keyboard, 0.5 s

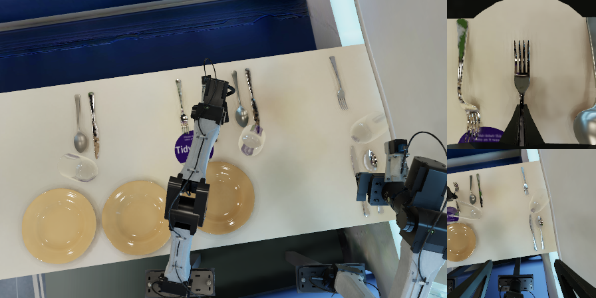R 372 890 96, 0 89 46, 100 0 0, 92. L -38 1175 335, -6 95 31, 99 2 15, 7. Camera 1196, 0 98 18, 100 0 0

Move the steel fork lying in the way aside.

L> f1 s1 x7
